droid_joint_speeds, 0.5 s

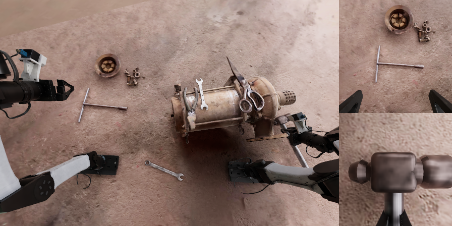R joints -60 94 49 -42 -28 -81, 203 -570 34, 43 19 -88, 37 -93 -2, 14. L joints 13 76 98 -83 6 11, 277 427 313, 48 0 -88, 0 -100 0, 95. Camera 82 3 774, 25 3 -97, 5 -100 -2

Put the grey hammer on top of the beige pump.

[-0.13, -0.27, 0.32, -0.47, -0.05, 0.10, 1.00, 0.00, 0.00, 0.00, 0.00, 0.00, 0.00, 0.00]
